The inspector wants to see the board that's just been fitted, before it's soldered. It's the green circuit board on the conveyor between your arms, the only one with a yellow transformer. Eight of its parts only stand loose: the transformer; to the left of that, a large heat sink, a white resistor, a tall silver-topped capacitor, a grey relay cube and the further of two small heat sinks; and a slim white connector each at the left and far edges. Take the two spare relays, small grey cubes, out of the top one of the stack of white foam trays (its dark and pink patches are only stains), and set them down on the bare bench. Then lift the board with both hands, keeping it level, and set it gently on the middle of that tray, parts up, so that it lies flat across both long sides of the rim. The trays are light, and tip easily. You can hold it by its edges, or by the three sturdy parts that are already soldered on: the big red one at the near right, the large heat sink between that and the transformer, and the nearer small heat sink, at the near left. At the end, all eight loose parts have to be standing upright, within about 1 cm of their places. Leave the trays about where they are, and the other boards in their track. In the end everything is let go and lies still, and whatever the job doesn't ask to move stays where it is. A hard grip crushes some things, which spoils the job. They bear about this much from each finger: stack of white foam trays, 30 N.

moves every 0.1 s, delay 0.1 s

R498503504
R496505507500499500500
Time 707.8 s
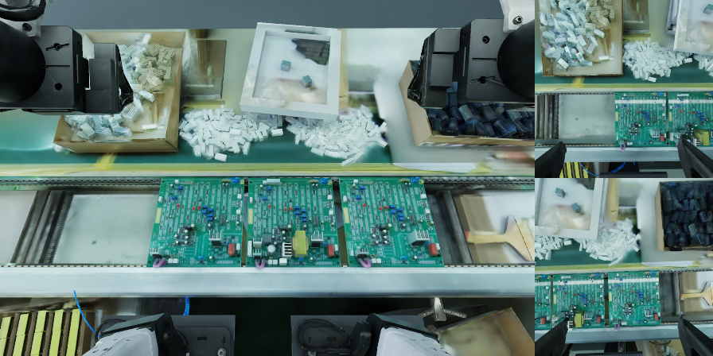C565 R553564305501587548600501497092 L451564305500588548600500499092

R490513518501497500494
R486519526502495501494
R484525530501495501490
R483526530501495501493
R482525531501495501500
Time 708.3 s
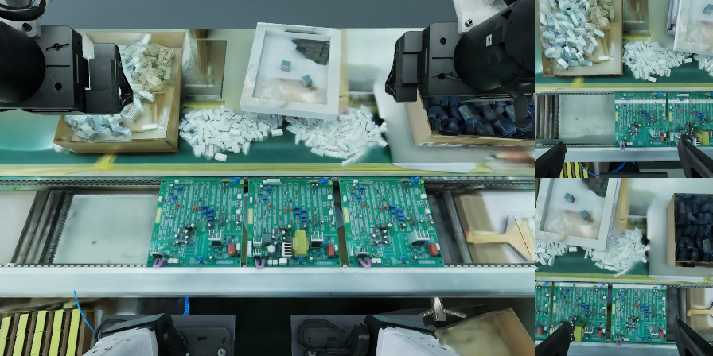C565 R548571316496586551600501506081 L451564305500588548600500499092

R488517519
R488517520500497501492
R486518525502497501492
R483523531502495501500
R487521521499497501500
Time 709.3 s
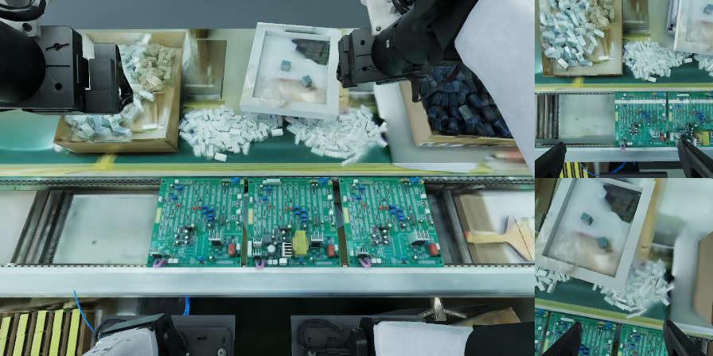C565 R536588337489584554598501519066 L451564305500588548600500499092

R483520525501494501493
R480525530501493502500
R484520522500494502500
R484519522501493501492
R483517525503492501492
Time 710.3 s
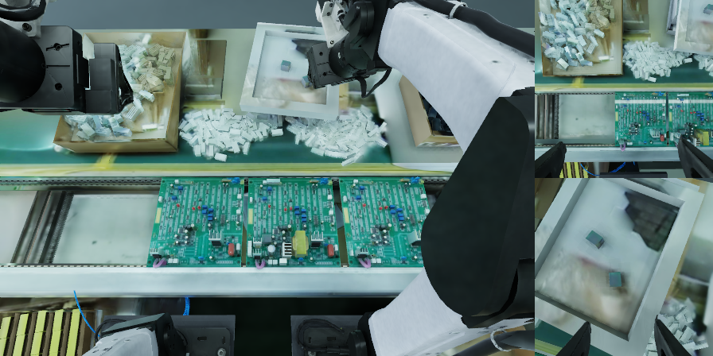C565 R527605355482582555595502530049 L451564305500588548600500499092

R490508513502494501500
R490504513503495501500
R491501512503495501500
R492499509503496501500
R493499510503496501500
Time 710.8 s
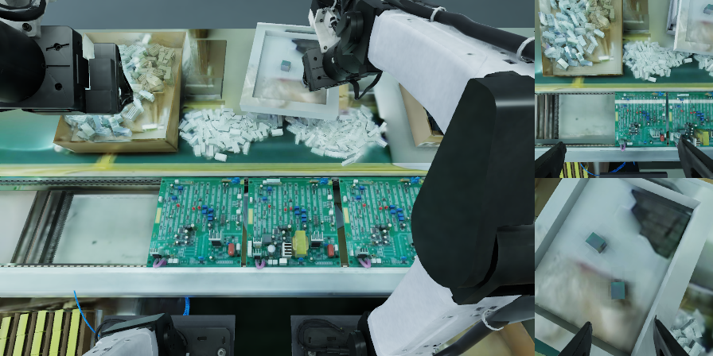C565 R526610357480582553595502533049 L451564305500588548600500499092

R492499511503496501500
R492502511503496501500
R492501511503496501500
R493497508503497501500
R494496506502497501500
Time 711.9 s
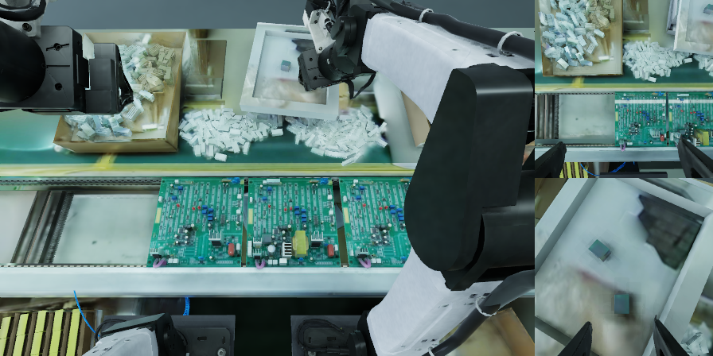C565 R523611360477581554593502536049 L451564305500588548600500499092

R500497502
R501497502
R501498501
hold
hold
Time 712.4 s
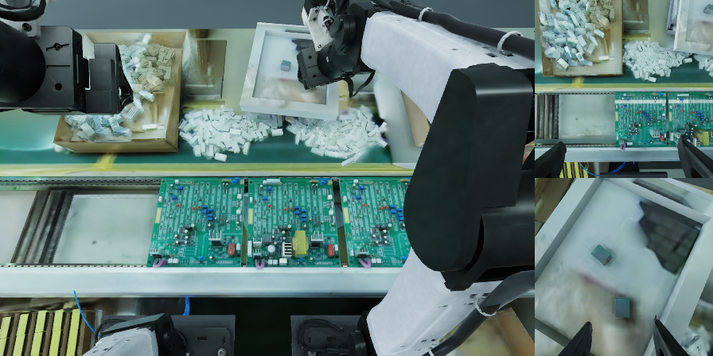C565 R523611360477580555593501536049 L451564305500588548600500499092

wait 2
R500502500
R500504501
R498511503499500500493
R497516504498500500493
R497518503
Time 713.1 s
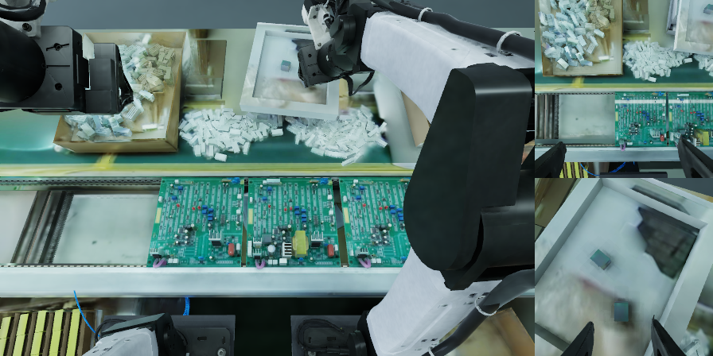C565 R523611362477579557593501536043 L451564305500588548600500499092

R497517502
R498513502
R498513501
R498515500
R499515498
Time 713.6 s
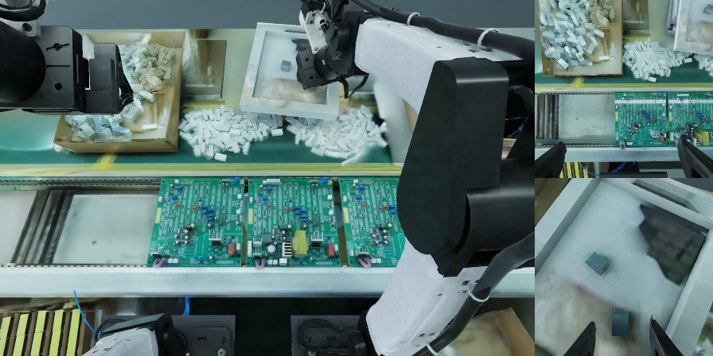C565 R522614364477579557593501537043 L451564305500588548600500499092

R499516497497501500495
R499517497497501500495
R499517496497501500500
R500517494496501500500
R500517492495501500500
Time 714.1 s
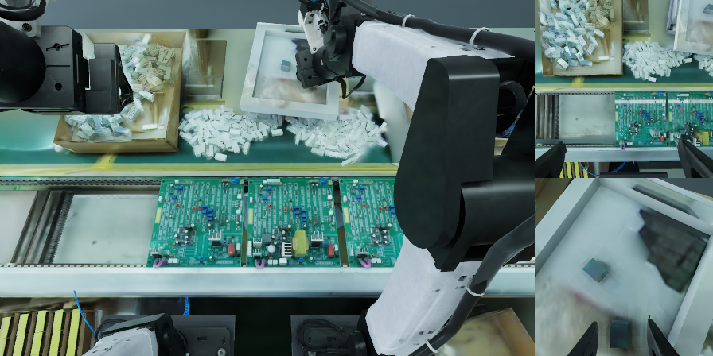C565 R522615365477578558593500537039 L451564305500588548600500499092

R500517492495501500500
R500517492495501500500
R500516492495501500500
R500514492496500500500
R500509495
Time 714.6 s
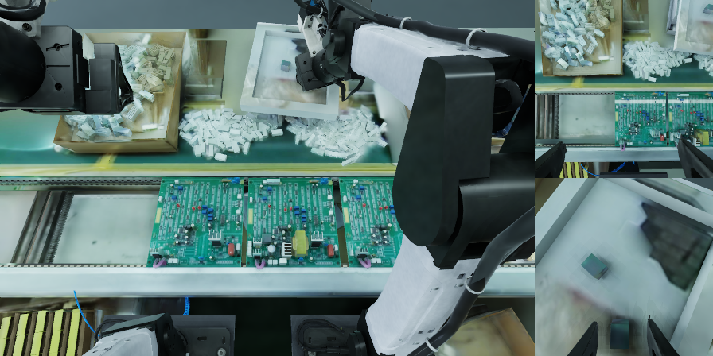C565 R522618364477579556593501537039 L451564305500588548600500499092

R500504497
hold
hold
hold
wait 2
R500499500500501500462
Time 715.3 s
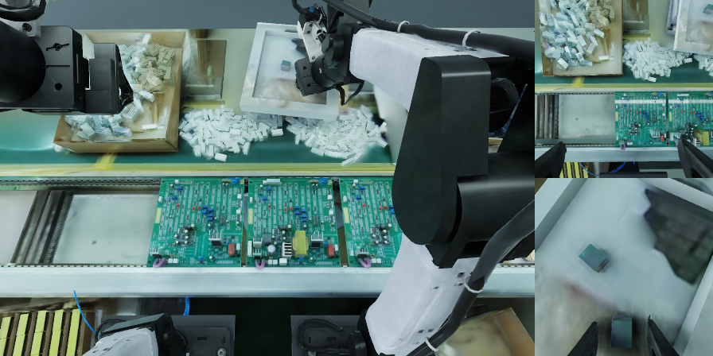C565 R522619363477580555593502537039 L451564305500588548600500499092

R500499500500500500462
R500499500500500500486
R500499500500500500486
R500499500500500500486
R500494501501500500490
R500489502503500500490
R500475505506500500490 L503502503
R500461508510500501490 L506504507
R498447503512500501490 L512508514501501500495
R497434498514500501490 L517511520502501500495
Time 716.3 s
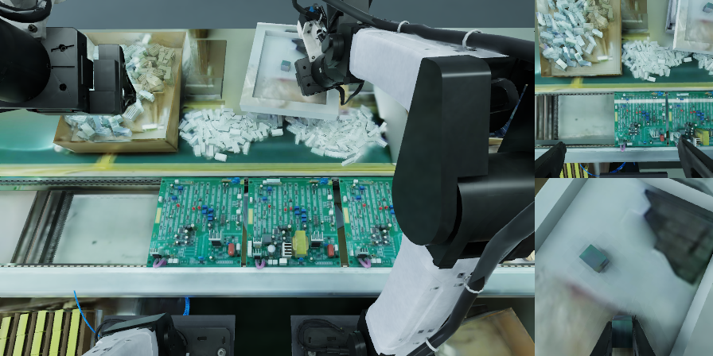C565 R522617363477579556593501537015 L452565307501588548600501497090

R497436495514500501490 L516511518
R496454482508500500490 L518513520500499499495
R496476468501500500490 L521514525501499499495
R496489459497500499490 L525517528501500499500
R499488473 L516513518
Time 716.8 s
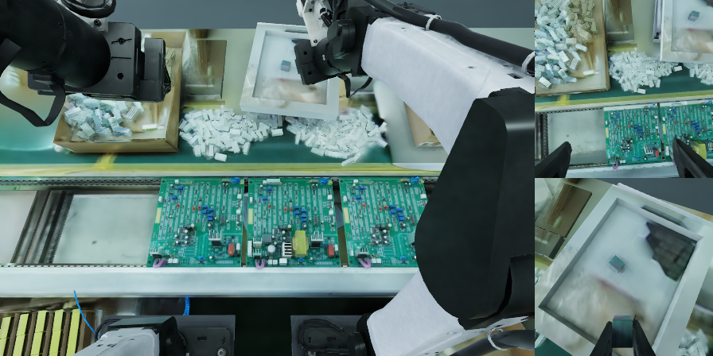C565 R519604355475576560592501538015 L462571317505587550600500491083

R499484474501501499490 L516513518500498500494
R499485470500502499490 L519512523502499500494
R498487461499501499490 L525516529502500500500
R499485473 L517515520
R500492475501502499490 L517514520500499500494
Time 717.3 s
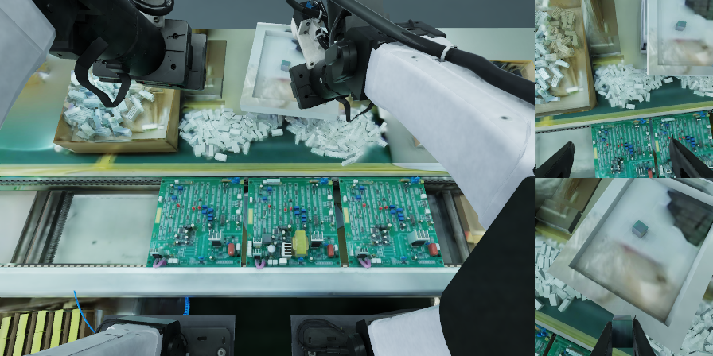C565 R517603342474578556592502540015 L471577326506586550599500487077

R500501472499502498490 L520513523502499500494
R500507467498502498490 L525516528502500499500
R501501476 L518513520
R503508488 L518513521500499500495
R503518495503502499490 L521511525502500500495
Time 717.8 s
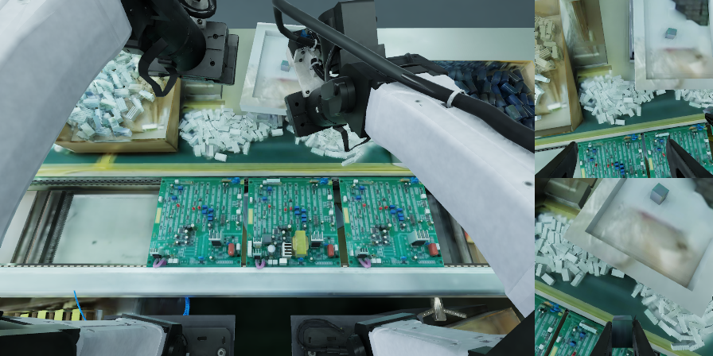C565 R515608331474581553592503540015 L479583334508586550599500484069

R503529496 L527512531503501499500
R503521497 L520504525504500499500
R504522499 L520499527505500499494
R503526503 L523498530506500499494
R504534502 L528502536507501498500
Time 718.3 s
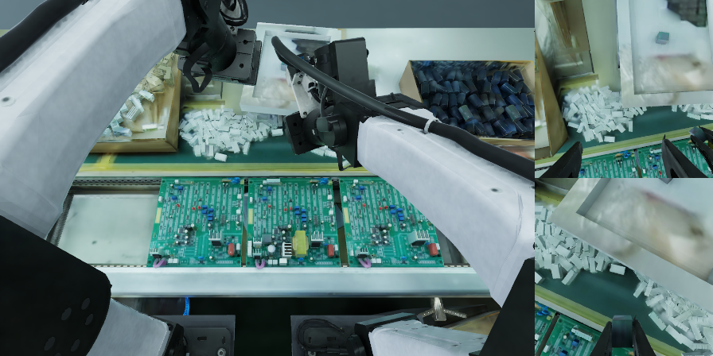C565 R515618331474579556592503539015 L489591344510586551598500480062

R504527499 L521502526505500499500
R504523500 L520502526504500499494
R504520503 L523500531506500499494
R504525503 L529502537506501498500
R504520500 L522503527504500499500
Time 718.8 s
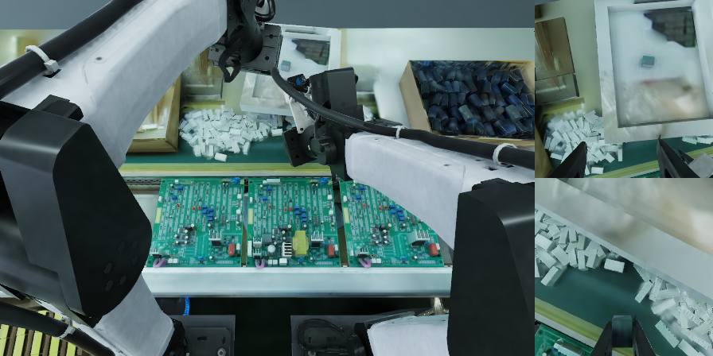C565 R515630331474579555592503539015 L498597354512585552597501476056

R504515501 L520506527504500498494
R504511503 L519505530506501498494
R504511503 L521507532506501498500
R504511501 L518508524504501499500
R504507502 L515506521504501499500
